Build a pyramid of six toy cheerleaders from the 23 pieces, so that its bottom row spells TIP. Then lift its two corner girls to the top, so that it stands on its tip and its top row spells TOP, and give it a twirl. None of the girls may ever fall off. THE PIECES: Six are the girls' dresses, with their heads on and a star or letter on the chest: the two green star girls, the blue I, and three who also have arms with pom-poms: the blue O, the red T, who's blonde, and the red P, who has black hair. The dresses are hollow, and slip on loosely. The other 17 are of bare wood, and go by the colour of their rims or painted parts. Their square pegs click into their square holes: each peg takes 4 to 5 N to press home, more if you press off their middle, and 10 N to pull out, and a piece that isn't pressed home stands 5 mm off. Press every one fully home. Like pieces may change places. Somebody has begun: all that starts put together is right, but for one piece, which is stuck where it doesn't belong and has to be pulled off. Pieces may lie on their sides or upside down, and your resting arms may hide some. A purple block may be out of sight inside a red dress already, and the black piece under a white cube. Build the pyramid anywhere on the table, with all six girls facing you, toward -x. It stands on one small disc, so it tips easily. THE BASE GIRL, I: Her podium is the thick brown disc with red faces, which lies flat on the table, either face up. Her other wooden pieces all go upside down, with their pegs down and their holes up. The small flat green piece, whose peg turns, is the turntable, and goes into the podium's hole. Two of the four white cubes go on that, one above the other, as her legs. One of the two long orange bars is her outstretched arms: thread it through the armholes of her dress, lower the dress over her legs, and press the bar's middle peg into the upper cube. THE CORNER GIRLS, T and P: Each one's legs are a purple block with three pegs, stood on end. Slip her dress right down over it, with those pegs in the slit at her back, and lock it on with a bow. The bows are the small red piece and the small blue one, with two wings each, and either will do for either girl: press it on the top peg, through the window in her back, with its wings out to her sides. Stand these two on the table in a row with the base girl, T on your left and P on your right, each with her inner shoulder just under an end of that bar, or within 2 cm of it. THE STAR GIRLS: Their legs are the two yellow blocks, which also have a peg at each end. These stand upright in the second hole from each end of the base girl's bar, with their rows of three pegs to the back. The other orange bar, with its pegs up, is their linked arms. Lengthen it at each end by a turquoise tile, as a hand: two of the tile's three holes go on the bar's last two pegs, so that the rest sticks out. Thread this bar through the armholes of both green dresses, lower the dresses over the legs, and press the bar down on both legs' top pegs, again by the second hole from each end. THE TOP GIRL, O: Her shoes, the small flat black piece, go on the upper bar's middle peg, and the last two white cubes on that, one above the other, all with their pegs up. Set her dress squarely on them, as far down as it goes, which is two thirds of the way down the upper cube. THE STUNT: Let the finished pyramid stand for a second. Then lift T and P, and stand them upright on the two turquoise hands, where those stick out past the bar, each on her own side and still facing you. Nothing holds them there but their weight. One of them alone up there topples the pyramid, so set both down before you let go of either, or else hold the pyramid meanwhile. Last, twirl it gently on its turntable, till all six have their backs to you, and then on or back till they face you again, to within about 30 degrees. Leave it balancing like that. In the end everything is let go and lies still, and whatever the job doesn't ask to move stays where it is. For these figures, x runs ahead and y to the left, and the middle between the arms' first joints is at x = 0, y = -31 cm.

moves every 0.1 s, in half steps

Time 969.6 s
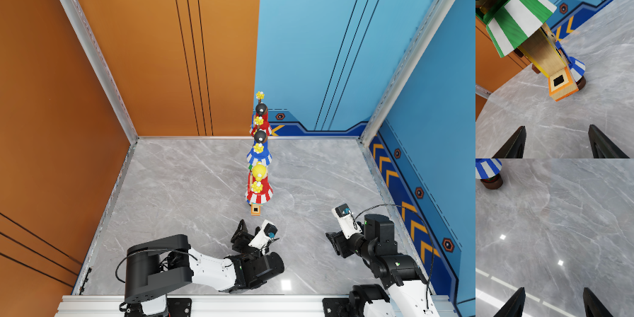C550 R579692336480572566592490538060 L509693344502524597582555485063

R496546507496548473500 L400522460483498508500
R503534525504552472500 L403530462482500510500
R500522531514550471500 L403540462476504515500
R492510528524544470500 L403548462470508517500
R489498524531540474500 L409548464469508516500
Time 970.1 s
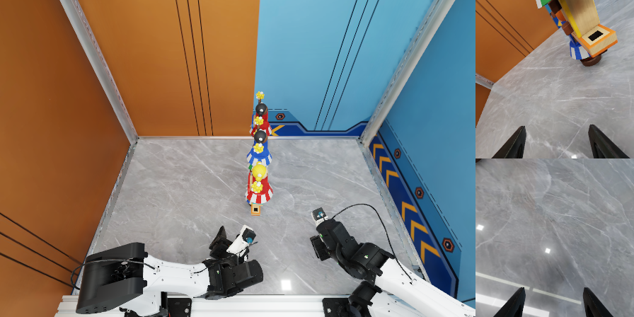C550 R571700336502576565592474528060 L493694338502533594580555479063

R477484518541534476500 L416552472460514515500
R463472514549530475500 L421554483453520515500
R449464505556522479500 L412552496446522511500
R448460500561518482500 L412550501441526507500
R477462502551516490500 L442550491451526509500
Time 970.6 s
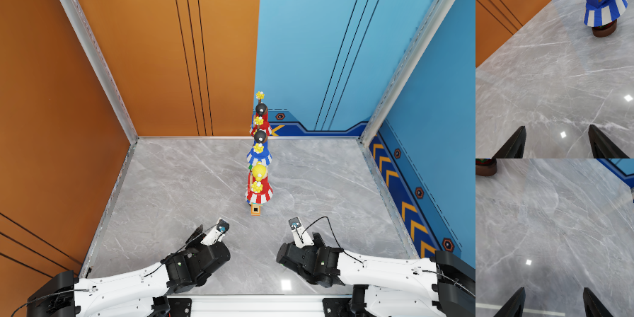C550 R558700335515563577588456518060 L477696339506552585582546466063

R475460506549512491500 L456554472452530508500
R467460507548506492500 L460558458453532503500
R452464505545498489500 L446552461454526497500
R442468508541496488500 L456532458464524486500
R438468515539496491500 L475526453467528481500
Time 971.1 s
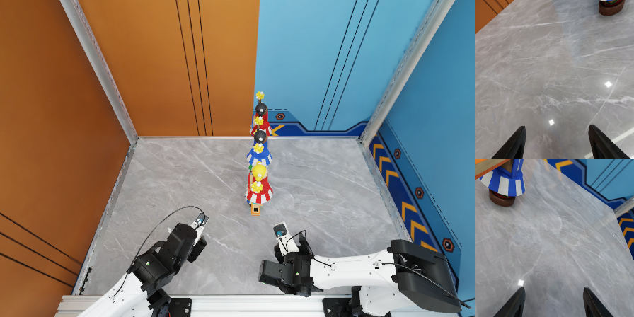C550 R545697335516544588586451509060 L463697338516566573582532453063

R427468518538494493500 L483520452469530478500
R443472516533494493500 L495516456475528479500
R443474518530494491500 L508494477486526474500
R437474524528494489500 L517472496496526469500
R425474528528494489500 L515452514506520464500
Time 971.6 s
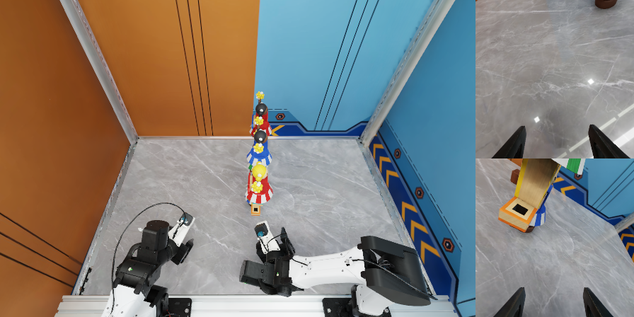C550 R532694338512535593587451507060 L457697335525570566584519448063

R442476524525496490500 L519456515508520469500
R449480524524500489500 L522458533509518475500
R449482524525502487500 L515458555510512478500
R446486525525504487500 L503454573513502480500
R462488523524506489500 L502454568516502482500
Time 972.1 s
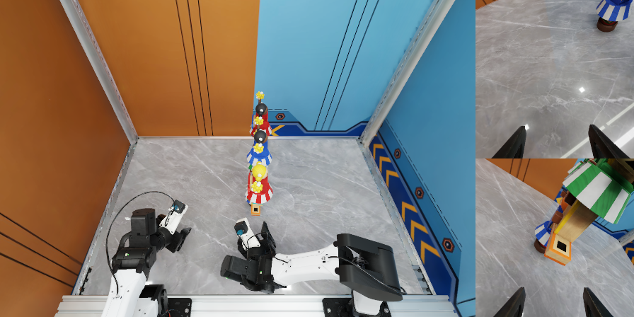C550 R515692342507526596586450507060 L455692343534566567586508449063

R486492515518506490500 L507462564512502484500
R506494509514506490500 L508472558508502484500
R514496504511506490500 L509482553504502486500
R517500504509508489500 L507488545501500487500
R519500503509508489500 L507486538503500488500
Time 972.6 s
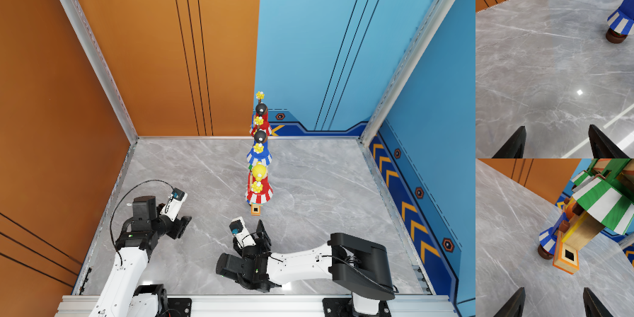C550 R512692344507524597587450506060 L454692352535567566587504450063

R519502503509508489500 L506482532505502489500
R522504502508506488500 L506482528505502489500
R521506501508506488500 L507486526503502488500
R522506500508506488500 L508488524502502489500
R522506500508506488500 L508490524500502488500
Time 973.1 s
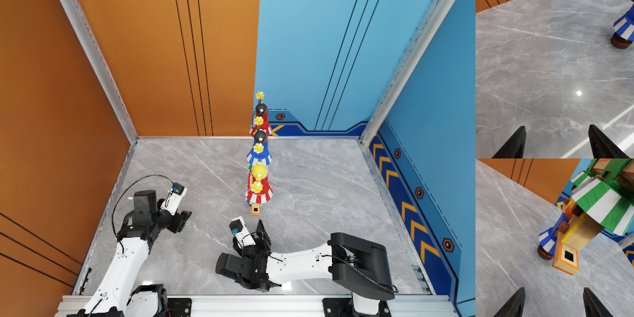C550 R512692344508524597587450506060 L454692357535567566587502451063

R522506500508506488500 L508488517502502489500
R522506500508506488500 L509486513504502490500
R522506500508506488500 L510486506504502490500
R519506500508506488500 L510486506504502490500
R518506502506506490500 L508488505504502490500
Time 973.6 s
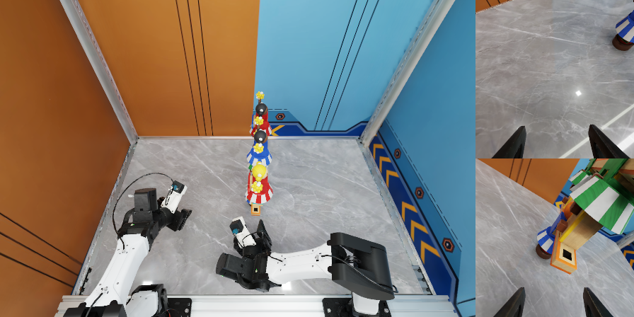C550 R513692344509524597586449505060 L454692358535567565587502451063

R516506501506504490500 L508488505504502490500
R514504500507504493500 L510488506504502490500
R513502501507504493500 L508488505504502490500
R513502501507504493500 L508488505504502490500
R513502501507504493500 L510488504504504490500
R513502501507504493500 L510490504504504490500
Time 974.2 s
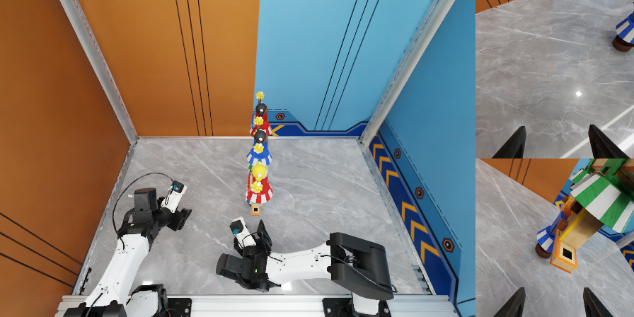C550 R514692344509523597586449505060 L454692358535567566587502452063

R513502501507504493500 L510490504504504490500
R513504501505504492500 L510490504503504492500
R512506500504502493500 L510490504503504492500
R510504499 L510490504503502492500
R507504500 L510490504503502492500
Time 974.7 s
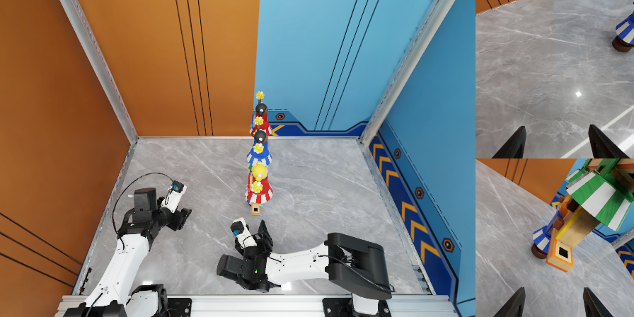C550 R515692344511521597585447502060 L454692358535566566587501452063

L510490504503502492500
L510490504503504492500
L510490504503504492500
R503502499 L510490504503504492500
L508490503503502492500
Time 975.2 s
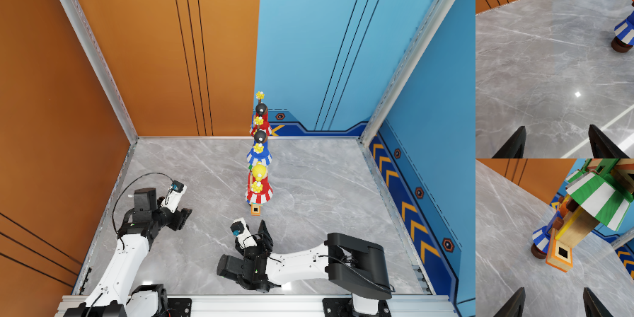C550 R515692344511520597584447502060 L454691358536566566587501451063

L507492504503502492500
L507492504502502494500
L508492503502502494500
L508492503502502494500
R497498512 L508492503502502494500
R491494525500498500500 L508492503502502494500
R494494532 L508492503503502495500
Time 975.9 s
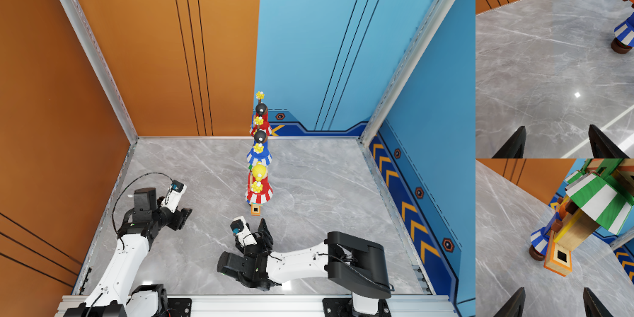C550 R515692346512519597583445501060 L454691358536566566588500452064

R495494535 L508492503503504495500
R494492532500494504500 L506492502503504495500
R491492532498494506500 L506494502503504495500
R487490532497492508500 L508494503502504494500
R482488531496492510500 L506494502502502494500
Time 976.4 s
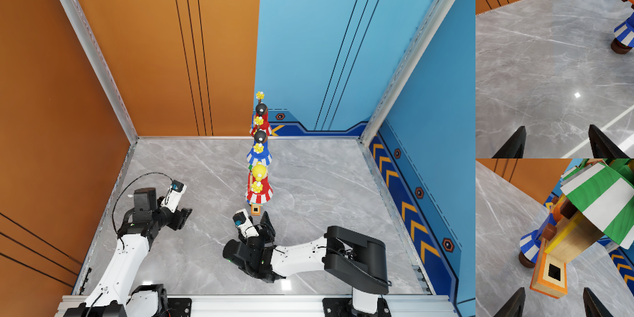C550 R518693352514518597581442498060 L454691358536566566588500452064

R482490529496492510500 L506494502502502494500
R482492524496492510500 L506494502503502495500
R483494520497490508500 L506494502503504495500
R485498516497492508500 L506494502503504495500
R488502516497492508500 L506494502502504494500
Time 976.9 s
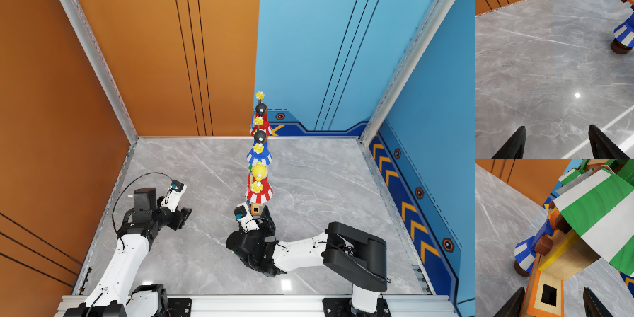C550 R519691357515518597582442498060 L454691359536566566587500452064

R488502516497494508500 L506494502
R489506514496494507500 L506494502
R486506510496494507500 L506494502
R482504505496492507500 L506494502
R482502503497492508500 L506496502
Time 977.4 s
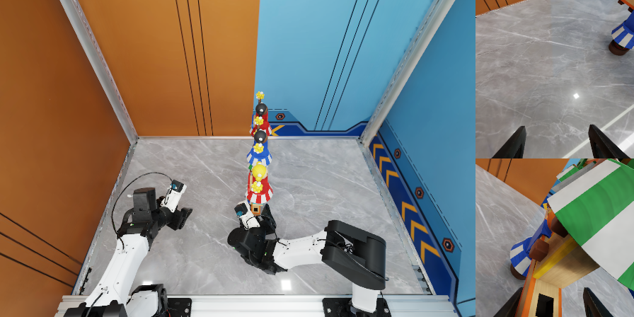C550 R520692359516518597581442497060 L454691358538565566587499451064

R482500503497492508500 L503496502
R482500503497492508500
R483502501497492508500
R483502501497492508500
R483502501497492508500
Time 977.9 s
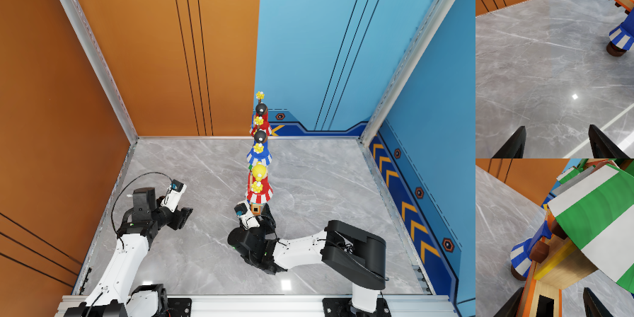C550 R519691359516518597582442497060 L455690359539564566587498450064

R483504501496492507500
R483504501496492507500
R483504501496492507500
R485504502496492507500
R485504502496492507500
R486504500496494507500
R486504500496494507500
R486502500496494507500
R485502502497494508500
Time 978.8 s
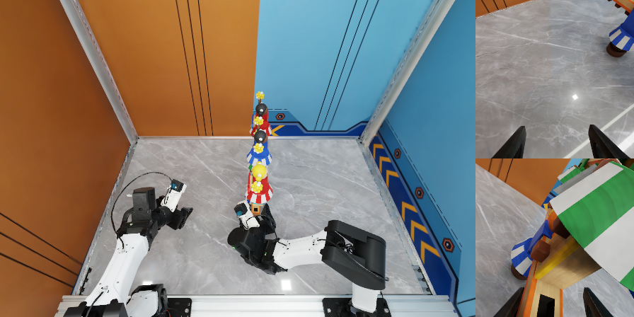C550 R519692359515518597581442498060 L455690359539564566587498450064

R483502501497494508500
R483500501497494508500
R483500501497494508500
R483500501497494508500
R483500501497494508500
R483500501497494508500
R485500502497494508500
R486498500499494509500
R487496501500496507500
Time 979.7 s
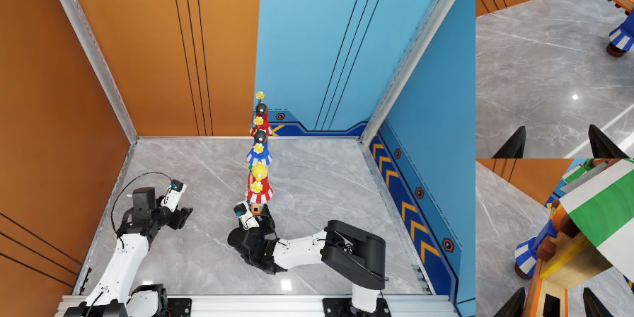C550 R518693359513520597582443500060 L455690359539564566587498450064

R490496501500498507500
R493496500
R493496500
R493494500
R493494500
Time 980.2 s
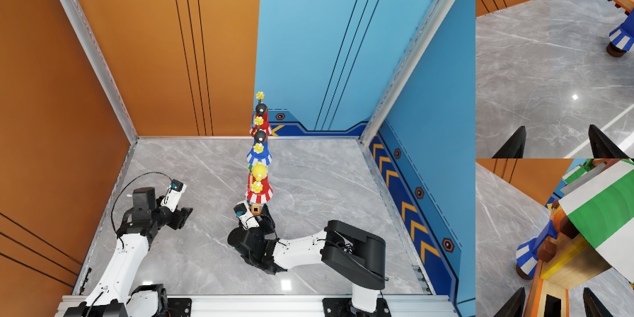C550 R518693359513520597583444500060 L455690359539564566587498450064

R493494500
R493494500
R493494500
R494496501
R496496502
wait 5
R496494500502498501492
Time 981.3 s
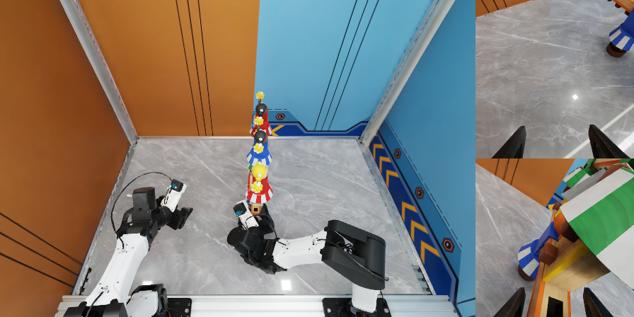C550 R517692359512520597583445501059 L455690359539564566587498450064

R491492499503496502492
R491488499505492503495
R493488500505488503500
R501494498504486500500
R505496496506482499500
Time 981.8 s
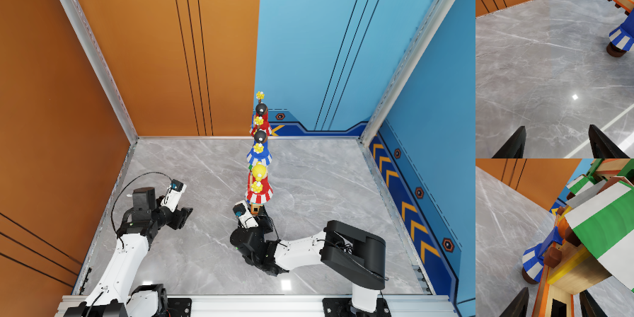C550 R516692359507519598584445505053 L455690359539564566587498450064

R508496498503482499500
R510494499500482500500
R512488500496482502500
R512486500496480502500
R513488499496478502500
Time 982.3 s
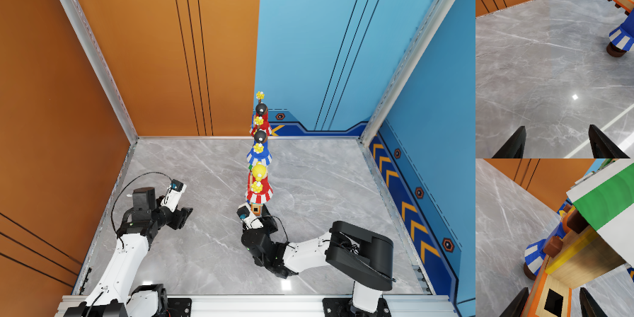C550 R518694359498521598582444514053 L455690359539564566587498450064

R513492499494478501500
R513492499494476501500
R510488499494474501500
R512488500494472501500
R512488500494472501500
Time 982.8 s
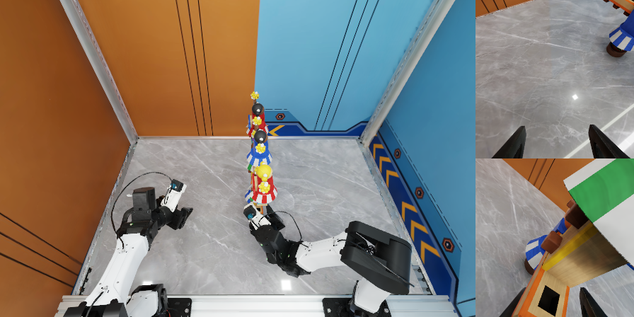C550 R521694359486527595578444527053 L455690359539564566587498450064

R512488500496470502500
R510488499496468502500
R510488499497468501500
R510488499497466501500
R507486500499464502500
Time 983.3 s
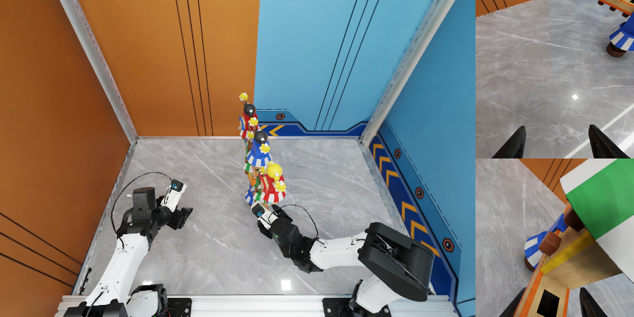C550 R525695361470533590572446544053 L455690359539564566587498450064

R508488498500464500500
R506486499502462501500
R506486499503462502500
R506486499503460502500
R504484498505460503500
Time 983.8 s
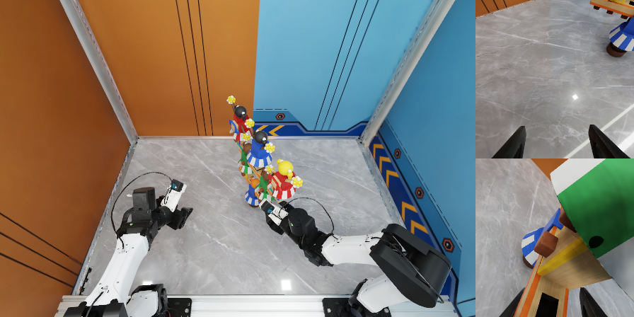C550 R529695363456536582563447557053 L455690359539564566587498450064

R504482498506460502500
R501482498508460503500
R501482498508460503500
R501482498508460503500
R500482500510460504500
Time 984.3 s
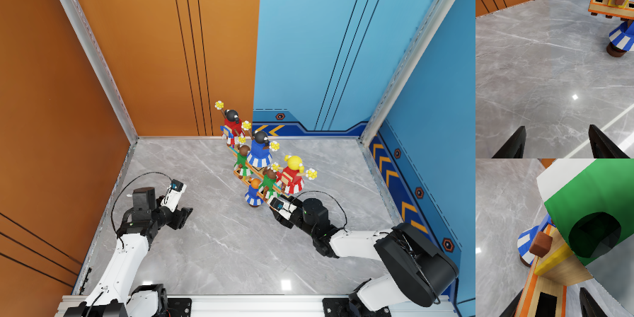C550 R533695366442536573553449568053 L455690359539564566587498450064

R497482501510460504500
R494482506511460505500
R493482507511462505500
R492484509511462505500
R493482507511464505500
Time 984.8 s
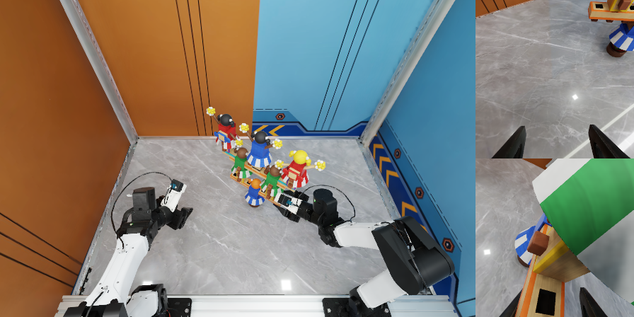C550 R536694369431534564543449574053 L455690359539564566587498450064

R495484508513464506500
R495486508510466506500
R496488507510468506500
R494488506510468506500
R494490506510470506500
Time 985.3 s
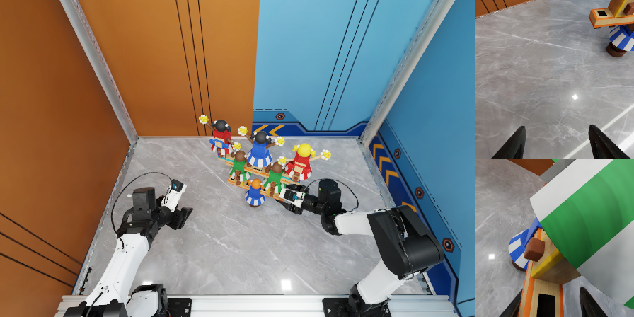C550 R537693374421530553533448578053 L455690359539564566587498450064

R496492507508470505500
R495492504507472507500
R495492504507474507500
R496494502506476506500
R496496502506476506500
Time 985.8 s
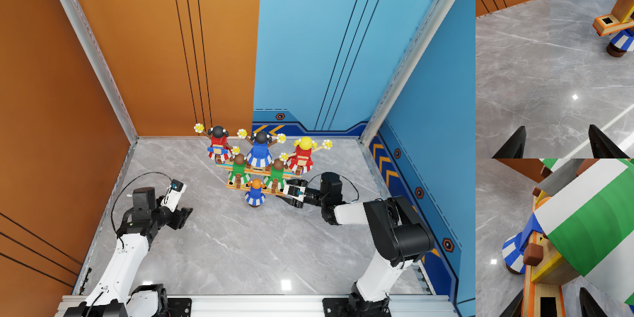C550 R537692378414525544526446580053 L455690359539564566587498450064

R497498501504478505500
R497498501504480505500
R497500498504482505500
R497500498501484506500
R498502496501486506500
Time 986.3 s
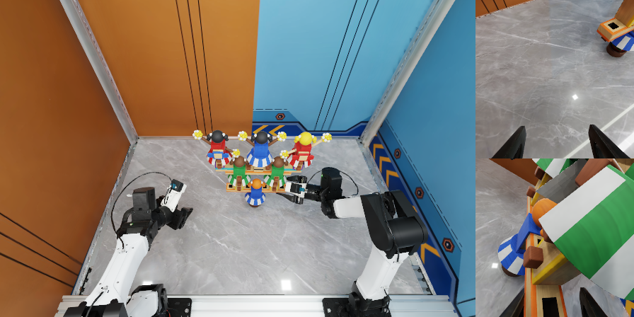C550 R537691380410521537520445581053 L455690359539564566587498450064

R499502497502488504500
R499502497501492503500
R501502498502494501500
R500502496
R500502496
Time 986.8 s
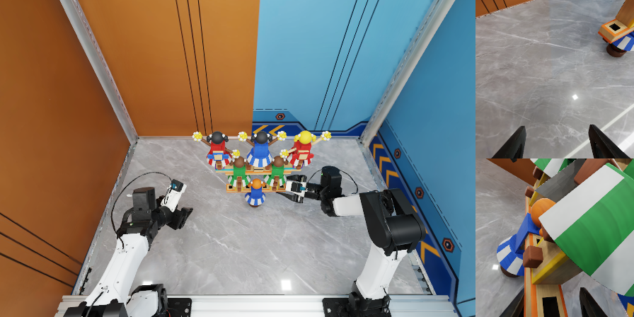C550 R537691381409521535519445582053 L455690359539564566587498450064

R500502496
R500502496
R502504494
R502502494
R502504494
R500504496
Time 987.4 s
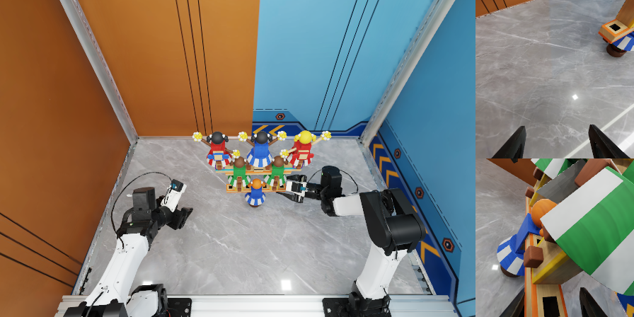C550 R537691381409520535519445581053 L455690359539564566587498450064

R500504496
R500504496
R500504496
R500504496
R500504496
R500504496
R499504497
R499504497
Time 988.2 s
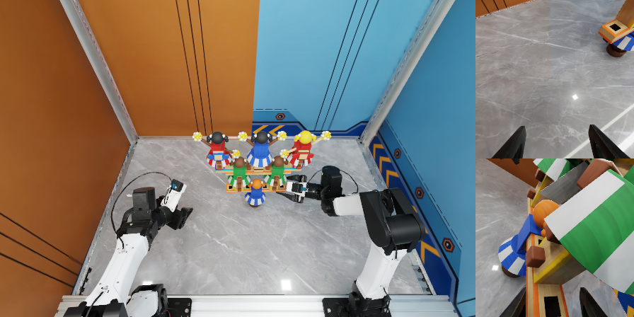C550 R537691381408520534518445581053 L455690359539564566587498450064

R499504497
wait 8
R499504497498502499500
R499504497497504498500
R500506496497508498500
R503506495498512496500
R507502497498514496500
R504492500500518496500
R502482501503518495500
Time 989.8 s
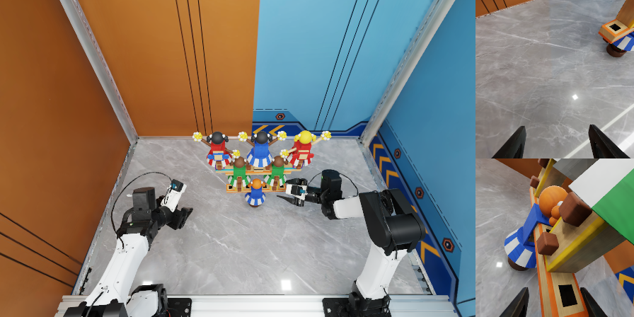C550 R538695379410524537521448583053 L455690359539564566587498450064

R501478498503520495500
R502476497503522495500
R503480495503526495500
R503480495503526495500
R503480495502528497500
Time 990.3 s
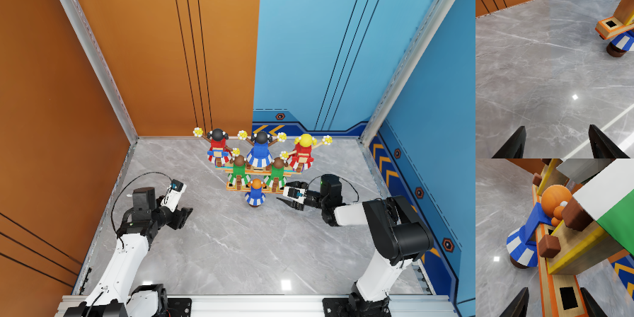C550 R538695377415528545526448581053 L455690359539564566587498450064

R504480498502530497500
R505478496502532497500
R505478496502532497500
R506478494504534498500
R508478495504536498500
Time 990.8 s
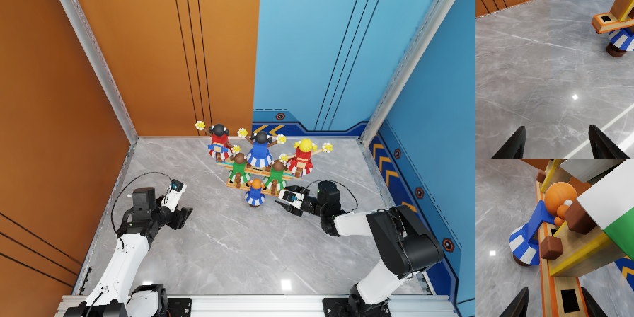C550 R538696373424533556536449578053 L455690359539564566587498450064

R508478495504538498500
R508478495503538499500
R508478495504540500500
R509478496503540502500
R508478495505542503500
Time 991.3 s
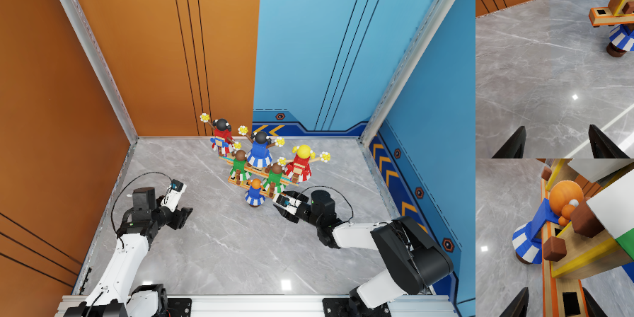C550 R536696369436537567546448572053 L455690359539564566587498450064

R508476495507542504500
R509474494508544505500
R510472495507544507500
R509468496509544508500
R508466498511544509500
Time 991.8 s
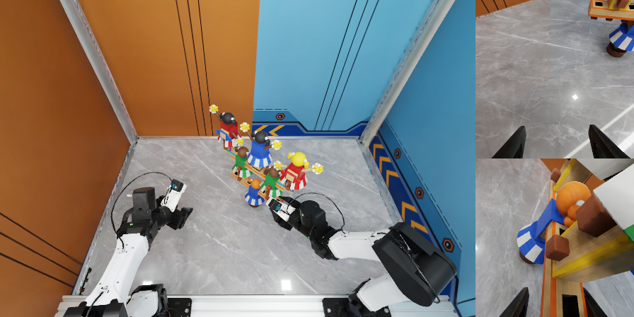C550 R533696365449538577557447563053 L455690359539564566587498450064

R509468496511544509500
R510470495511544509500
R509472496512544510500
R508472495512542510500
R504474498512542510500
